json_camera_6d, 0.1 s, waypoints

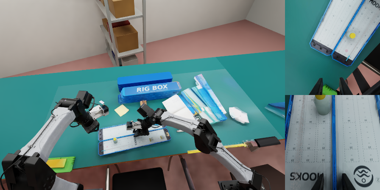R -48 246 876, -61 64 47, -22 -71 67, 28. L -253 177 739, 14 56 82, 68 55 -49, 26. Camera 848, -3 -65 -76
{"right": {"position": [-0.048, 0.246, 0.876], "rotation": [-0.760, -0.299, -0.577, -0.225, -0.712, 0.666], "gripper": 0.028}, "left": {"position": [-0.253, 0.177, 0.739], "rotation": [0.723, -0.622, 0.299, 0.676, 0.552, -0.488], "gripper": 0.026}}

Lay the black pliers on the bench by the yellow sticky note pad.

{"right": {"position": [-0.049, 0.250, 0.882], "rotation": [-0.757, -0.300, -0.581, -0.221, -0.719, 0.659], "gripper": 0.028}, "left": {"position": [-0.253, 0.177, 0.739], "rotation": [0.719, -0.626, 0.300, 0.680, 0.548, -0.487], "gripper": 0.028}}
